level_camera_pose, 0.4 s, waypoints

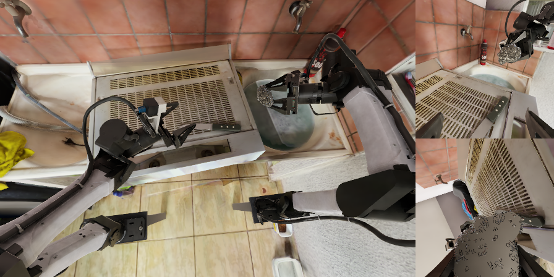R 206 434 322, -85 46 25, 37 86 -35, 59. L -52 445 251, 82 1 57, 57 -12 -81, 91. Camera 722, 4 93 37, 100 -5 0
R552609331415546525537586465059 L487611313582501557557488419091

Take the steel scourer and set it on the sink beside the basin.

R584616328442573537565569467055 L473606305569518570572498430091
